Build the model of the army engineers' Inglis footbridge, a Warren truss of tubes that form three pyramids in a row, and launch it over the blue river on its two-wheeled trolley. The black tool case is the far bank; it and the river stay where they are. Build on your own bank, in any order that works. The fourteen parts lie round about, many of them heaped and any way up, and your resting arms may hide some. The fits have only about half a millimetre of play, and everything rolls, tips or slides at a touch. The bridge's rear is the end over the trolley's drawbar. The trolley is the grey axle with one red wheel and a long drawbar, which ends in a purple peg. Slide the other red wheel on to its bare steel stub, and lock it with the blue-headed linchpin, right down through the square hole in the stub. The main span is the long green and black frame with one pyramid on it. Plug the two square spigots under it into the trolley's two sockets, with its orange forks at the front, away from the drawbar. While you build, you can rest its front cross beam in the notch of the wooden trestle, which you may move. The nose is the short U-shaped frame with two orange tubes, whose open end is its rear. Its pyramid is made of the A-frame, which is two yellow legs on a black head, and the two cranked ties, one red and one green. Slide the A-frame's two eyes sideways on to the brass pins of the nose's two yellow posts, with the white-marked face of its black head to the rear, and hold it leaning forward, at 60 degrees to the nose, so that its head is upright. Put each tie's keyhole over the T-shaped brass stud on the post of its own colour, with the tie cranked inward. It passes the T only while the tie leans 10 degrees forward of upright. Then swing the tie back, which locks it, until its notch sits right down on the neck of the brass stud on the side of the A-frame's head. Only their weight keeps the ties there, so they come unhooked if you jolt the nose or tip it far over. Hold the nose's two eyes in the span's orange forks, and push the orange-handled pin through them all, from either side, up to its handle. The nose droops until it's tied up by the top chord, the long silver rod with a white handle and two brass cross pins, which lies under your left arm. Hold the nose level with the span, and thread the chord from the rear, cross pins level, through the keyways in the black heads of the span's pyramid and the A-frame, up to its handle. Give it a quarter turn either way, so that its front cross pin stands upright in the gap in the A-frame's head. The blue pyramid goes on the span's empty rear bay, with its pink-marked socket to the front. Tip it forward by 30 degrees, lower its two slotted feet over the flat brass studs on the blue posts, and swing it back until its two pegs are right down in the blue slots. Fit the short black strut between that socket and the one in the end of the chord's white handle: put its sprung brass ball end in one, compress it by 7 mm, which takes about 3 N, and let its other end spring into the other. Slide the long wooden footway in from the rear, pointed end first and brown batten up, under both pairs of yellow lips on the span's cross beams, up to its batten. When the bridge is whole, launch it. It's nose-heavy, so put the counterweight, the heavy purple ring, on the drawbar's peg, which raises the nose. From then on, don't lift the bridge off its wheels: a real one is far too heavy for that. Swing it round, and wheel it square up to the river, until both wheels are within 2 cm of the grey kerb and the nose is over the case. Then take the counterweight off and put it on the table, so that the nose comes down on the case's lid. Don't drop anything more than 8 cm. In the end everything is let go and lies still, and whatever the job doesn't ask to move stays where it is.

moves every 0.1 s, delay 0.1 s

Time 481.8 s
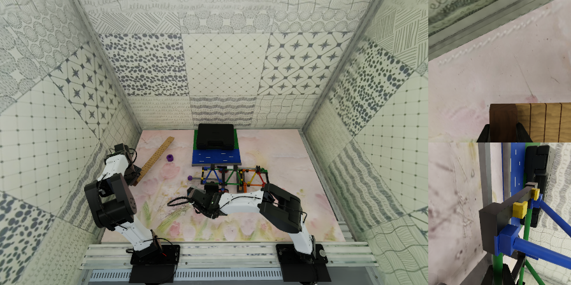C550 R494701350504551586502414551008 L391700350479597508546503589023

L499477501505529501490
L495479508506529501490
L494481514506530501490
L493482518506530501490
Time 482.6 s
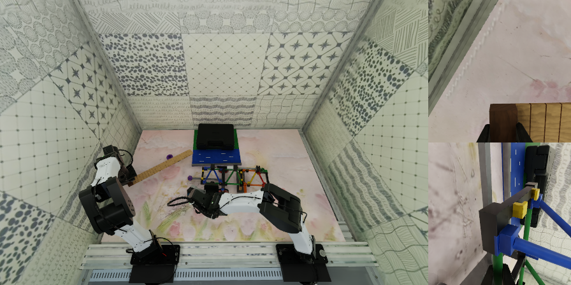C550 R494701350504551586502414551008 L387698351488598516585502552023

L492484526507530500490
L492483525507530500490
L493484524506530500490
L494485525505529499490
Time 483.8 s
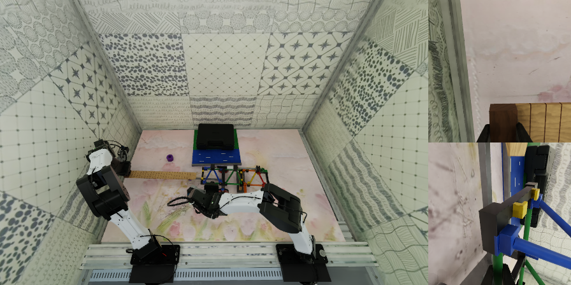C550 R494701350504551586502414551008 L381700363501598522600500497023

L511489511505503498490
L510488511505502498490
L509489510505502498490
L507488509505501498490
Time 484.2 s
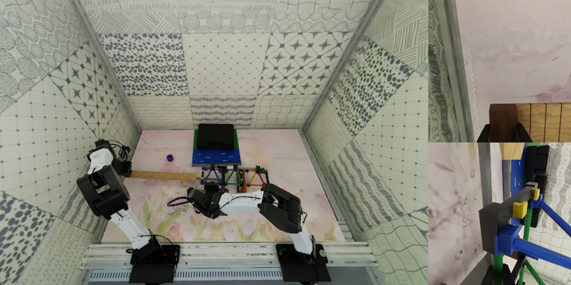C550 R494701350504551586502414551008 L382700364501598522600500495023

L507488509505501498490
L507488509505501498490
L507488509505501498490
L505489508504501499490
L503489507504500499490
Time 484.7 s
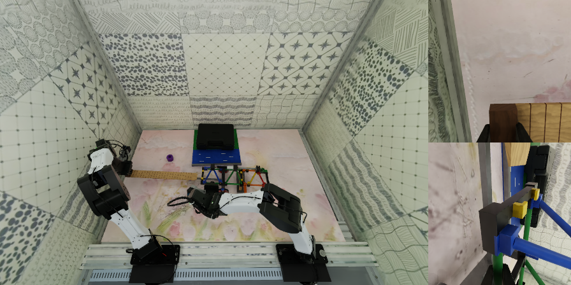C550 R494701350504551586502414551008 L383700365503597523600498494023

L501489505503500500490
L499490504
L499492502
L500495500
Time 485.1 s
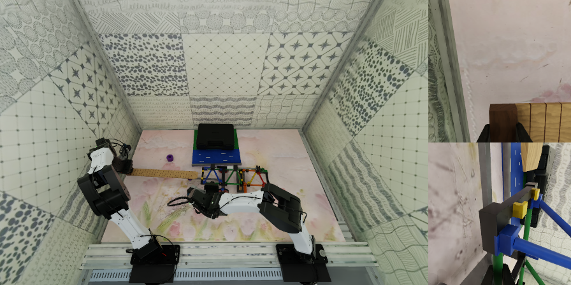C550 R494701350504551586502414551008 L383698366503597525600498494023

L500497499
L500498499
hold
hold
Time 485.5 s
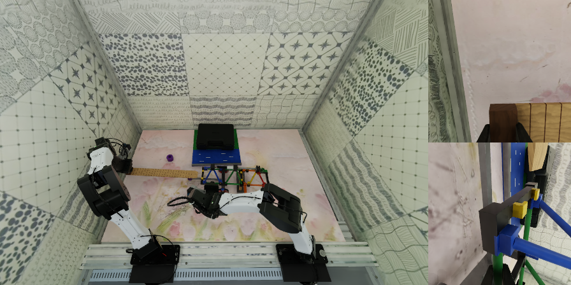C550 R494701350504551586502414551008 L384697366503597525600498494023

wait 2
L502500500
L505501500
L506501500
L507504499
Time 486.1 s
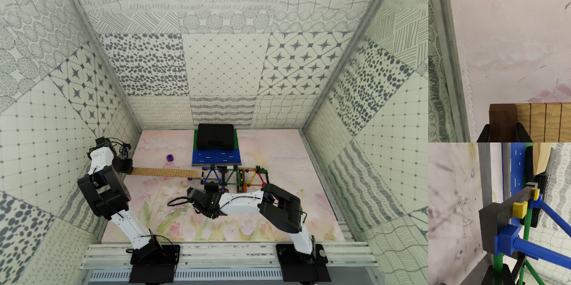C550 R494701350504551586502414551008 L385696367503596526600499494023

L508507497
L507509496
L504510496
L501509497
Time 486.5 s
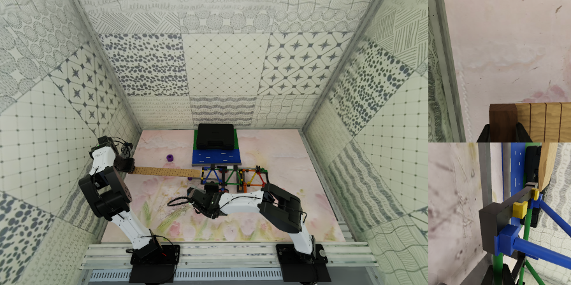C550 R494701350504551586502414551008 L387696367504596526600498493023

L499508497
L499508497
L499508497
L499507497
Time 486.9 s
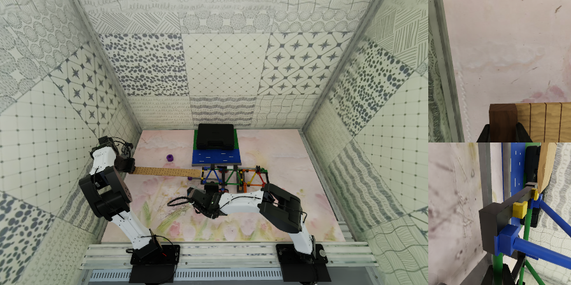C550 R494701350504551586502414551008 L387696367504596526600498494023

L499505498
L498503499
L498501500
hold
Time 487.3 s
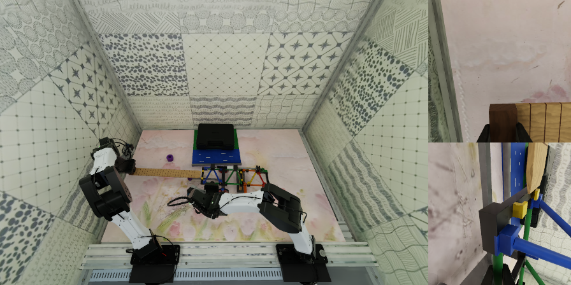C550 R494701350504551586502414551008 L387698366503597526600498494023

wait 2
L502501500
L504500500
L506501499
L507501499
L508500499
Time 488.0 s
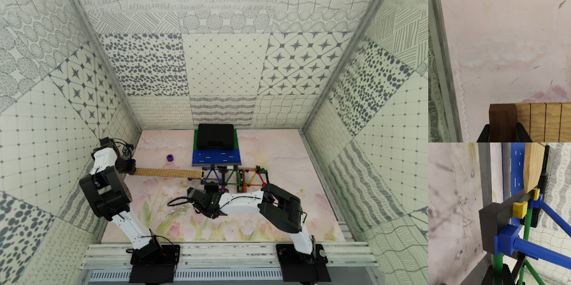C550 R494701350504551586502414551008 L388698366503597525600498494023

L507498500
L505497500
L504497499
L504498499
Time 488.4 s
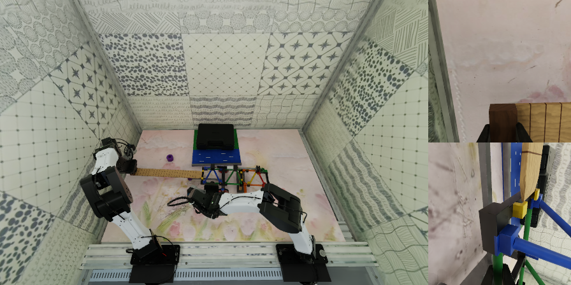C550 R494701350504551586502414551008 L389698366502597525600499494023

L503499499
L503499500
L503499500
L503498500
L502499500
L502499499
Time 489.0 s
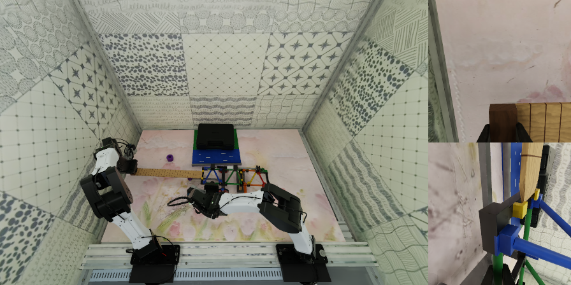C550 R494701350504551586502414551008 L389698366502597525600499494023

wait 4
L502500500
L503501499
L503501499
L503501499
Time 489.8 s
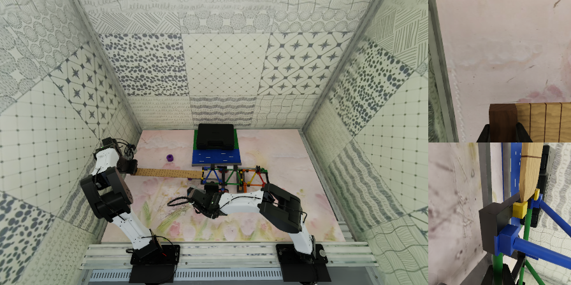C550 R494701350504551586502414551008 L390698366502597525600499494023

L503501500
L504501500
L506501500
L508500501
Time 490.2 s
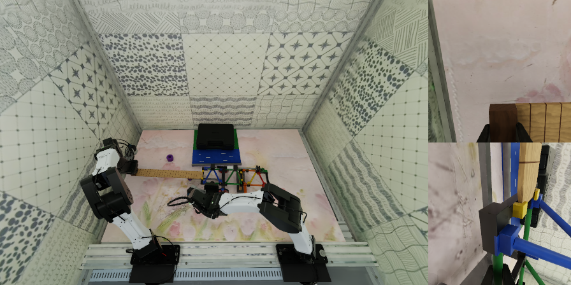C550 R494701350504551586502414551008 L391698365502597525600499494023

L509500501
L510500501
L510500500
L510500500
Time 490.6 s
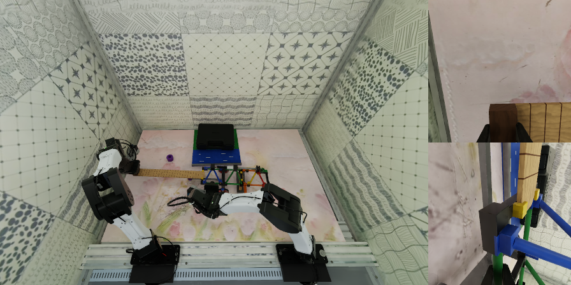C550 R494701350504551586502414551008 L393698365502597526600499495023

L510500500
L510501499
L510501499
L510500499
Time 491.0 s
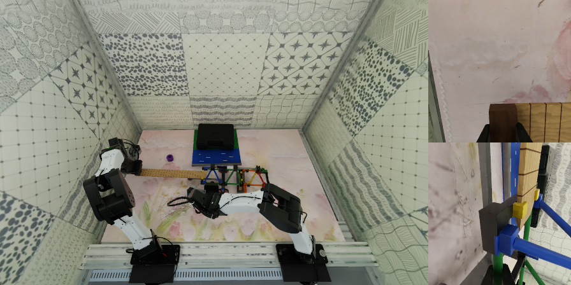C550 R494701350504551586502414551008 L396698365502597525600499495023

L507500500
L504500500
hold
hold
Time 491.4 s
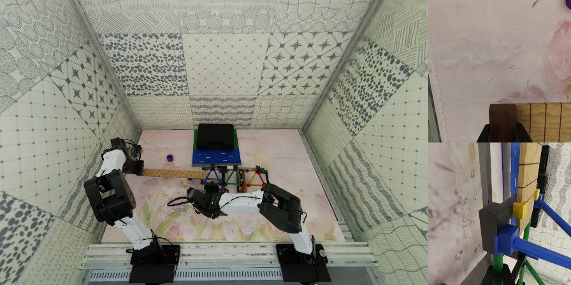C550 R494701350504551586502414551008 L397698365502597526600499495023

hold
L504501500500500499509
L507502500
L509501500
L509501501
L508501502
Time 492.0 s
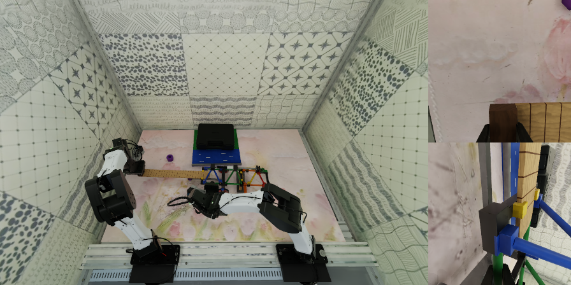C550 R494701350504551586502414551008 L400699365503597525600498495023

L507501501
L507501501
L506501502
L506501502
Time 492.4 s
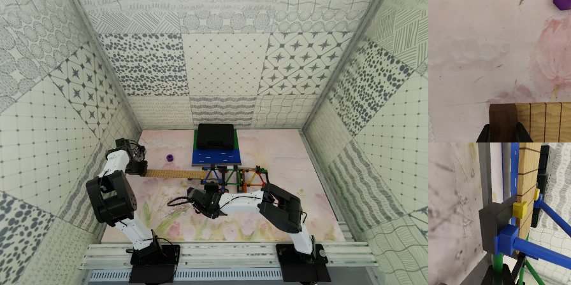C550 R494701350504551586502414551008 L403699365504597525600498495023

L506501502
L506501502
L505501502500500501500
L505502502
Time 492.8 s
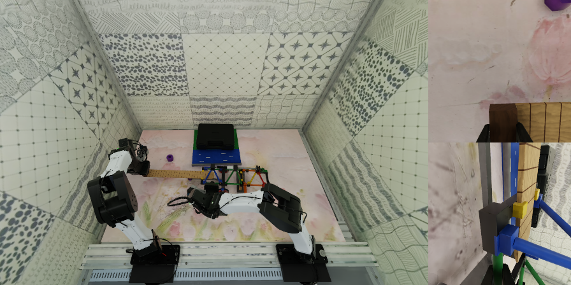C550 R494701350504551586502414551008 L406699365504597525600497494023

L505502501
L504502501
L505502501
L505502501500500501500
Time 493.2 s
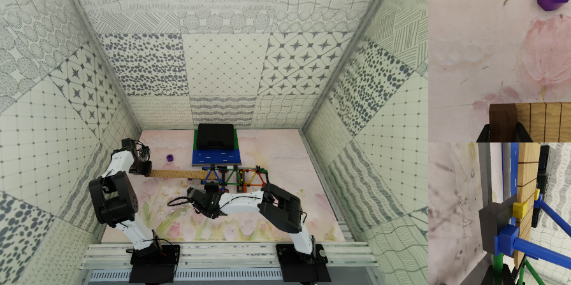C550 R494701350504551586502414551008 L408700365505597525600497494023

L505502501
L505502502
L506502502
L505502501
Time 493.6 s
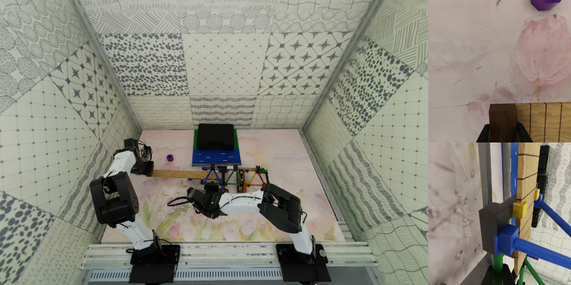C550 R494701350504551586502414551008 L411700365505597524600496494023

L505502501
L505502501500500501500
L505502502
L505501502
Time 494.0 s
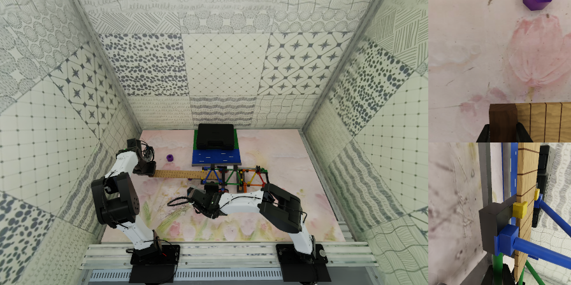C550 R494701350504551586502414551008 L413700365505597524600496494023

L506501501
L506501501
L506501501
L505500501
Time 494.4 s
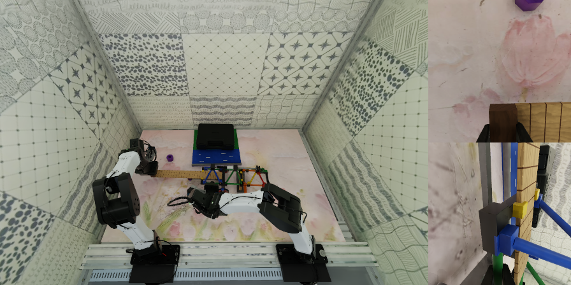C550 R494701350504551586502414551008 L416700365506597524600496494023

L504500501
L505500501
L505500501
L505500501
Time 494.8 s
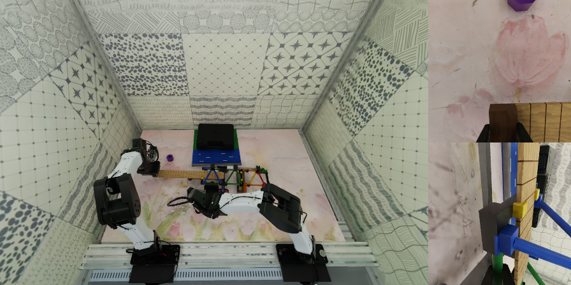C550 R494701350504551586502414551008 L419700364506597524600496494023

L505500501
L505500501
L504500501
L505500501
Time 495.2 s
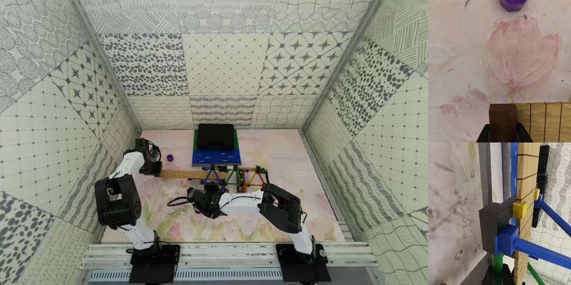C550 R494701350504551586502414551008 L421700364506597524600496494023

L505500501
L505500501
L505500501
L505499501
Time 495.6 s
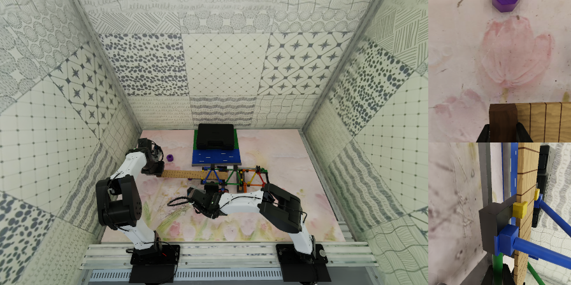C550 R494701350504551586502414551008 L424700364506597524600496494024

L505500501
L505500501
L505500500
L504500501501499503500
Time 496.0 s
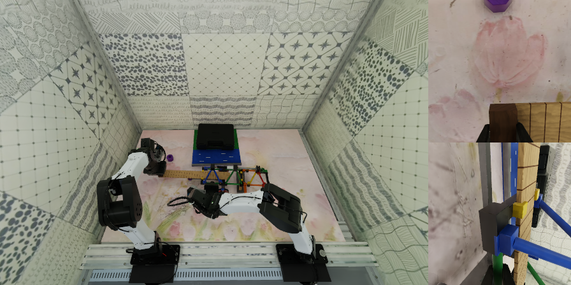C550 R494701350504551586502414551008 L426700364506597524600496494024

L505499501
L505499501
L503500502
L503500501
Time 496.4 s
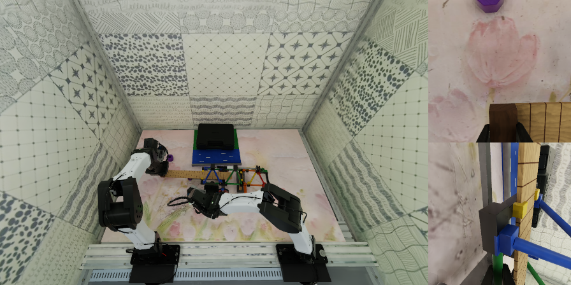C550 R494701350504551586502414551008 L429699364505597524600496494024

L504500501
L504500501
L504500502
L504500502
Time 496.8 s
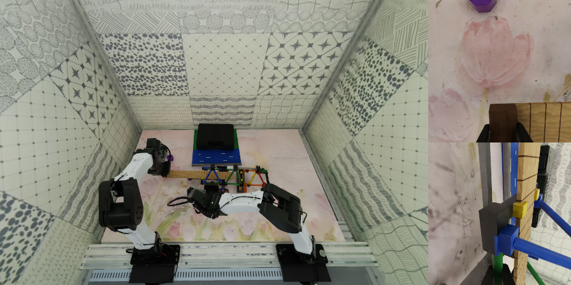C550 R494701350504551586502414551008 L432699363505597524600496494024

L503500502
L503499501500499503500
L504499501501499503500
L503499501500499503500
